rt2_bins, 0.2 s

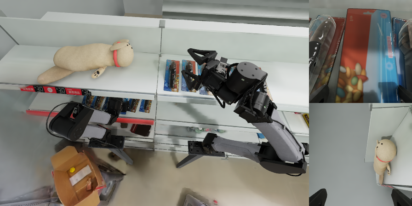R 176 -94 504, 72 69 0, -3 3 -100, 91. L 273 261 24, 80 4 -60, 6 -100 0, 89. Camera -195 4 842, 51 3 -86, 7 -100 1

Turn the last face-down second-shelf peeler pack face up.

0 128 128 128 128 128 128 0 128 128 127 128 129 128 7
